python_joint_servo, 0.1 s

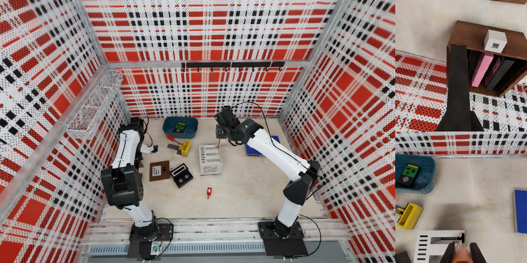R joints 42 103 110 -58 27 31, 392 -48 288, 72 7 -69, 6 -100 -4, 14. L joints 10 97 87 -73 -24 87, 319 424 174, 7 41 -91, -96 -21 -17, 15. Camera -138 87 896, 65 -1 -76, -1 -100 0
right.servo_j([0.740, 1.805, 1.927, -1.008, 0.464, 0.538])
right.gripper.move(0.014)
left.servo_j([0.166, 1.685, 1.527, -1.268, -0.420, 1.514])
left.gripper.move(0.015)

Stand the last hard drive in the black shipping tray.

right.gripper.move(0.000)
left.servo_j([0.172, 1.774, 1.568, -1.299, -0.644, 1.626])
left.gripper.move(0.000)
